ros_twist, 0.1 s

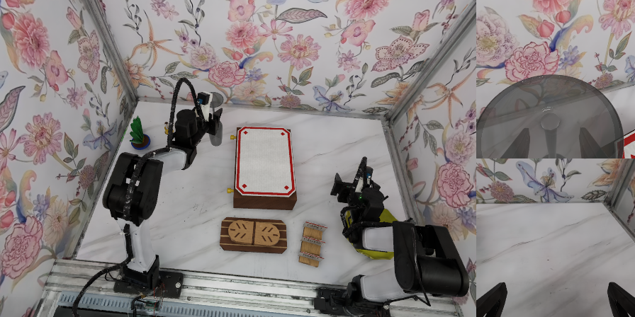R 375 -322 95, 95 -7 -30, -7 -100 3, 94. L 552 174 197, 93 -33 -13, -33 -94 0, 47. Camera -101 41 899, 54 4 -84, 9 -100 2

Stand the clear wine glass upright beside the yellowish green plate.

right_twist: {linear: {x: 0.000, y: 0.000, z: 0.000}, angular: {x: 0.00, y: 0.00, z: 0.00}}
right_gripper: {position: 0.094}
left_twist: {linear: {x: -0.004, y: -0.002, z: -0.001}, angular: {x: 0.00, y: 0.00, z: 0.00}}
left_gripper: {position: 0.044}
